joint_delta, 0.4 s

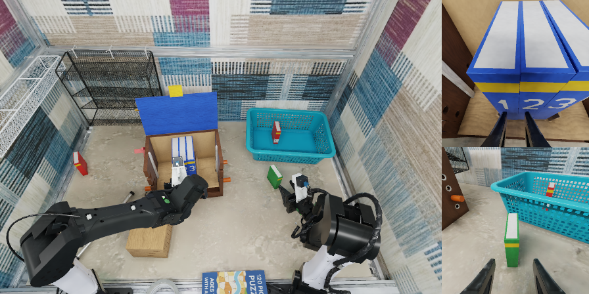R joints -21 97 11 71 -42 -11, 343 -314 77, 91 36 -21, 37 -93 0, 43. L joints -53 95 58 -10 -51 -38, 346 65 144, 87 12 -47, 12 -99 -2, 20. Camera -115 -61 876, 63 -1 -78, -2 -100 0

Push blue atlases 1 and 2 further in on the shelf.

R500500500500500500501 L470479481482493469501
